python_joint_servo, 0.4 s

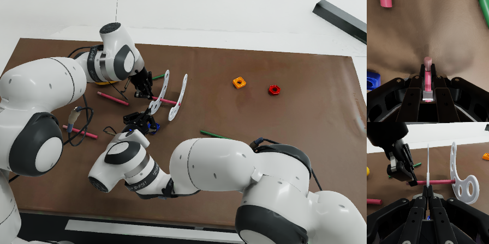R joints 51 42 17 -90 -90 102 128, 512 147 93, 91 -25 -31, -27 -96 1, 4. L joints -19 28 -2 -100 -19 128 -84, 622 160 35, -6 -27 -96, 98 -21 0, 11. Camera 14 -5 929, 48 2 -87, 6 -100 1
right.servo_j([0.888, 0.729, 0.292, -1.567, -1.569, 1.777, 2.234])
right.gripper.move(0.004)
left.servo_j([-0.336, 0.490, -0.029, -1.746, -0.333, 2.231, -1.471])
left.gripper.move(0.011)

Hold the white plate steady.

right.gripper.move(0.000)
left.servo_j([-0.346, 0.491, -0.030, -1.745, -0.333, 2.233, -1.481])
left.gripper.move(0.000)
